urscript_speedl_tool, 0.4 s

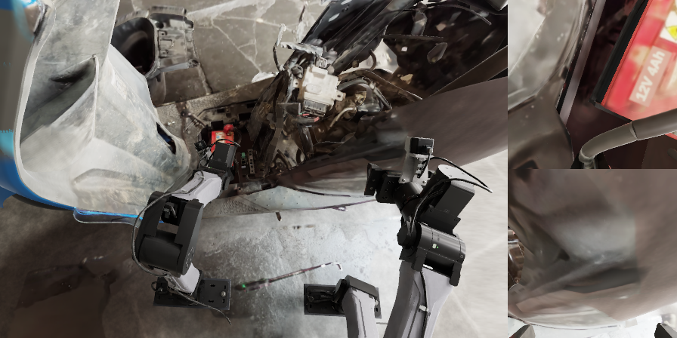R 313 617 273, 6 56 82, 100 1 -8, 92. L -129 911 381, -20 87 45, 89 -3 46, 8. Camera 930, 1 92 40, 100 -1 0

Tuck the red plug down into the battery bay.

speedl(in_tool([0.000, 0.000, 0.000, 0.00, 0.00, 0.00]), a=5) # right
rq_move(0) # right
speedl(in_tool([-0.031, -0.002, 0.042, -0.01, -0.02, -0.01]), a=5) # left
rq_move(255) # left
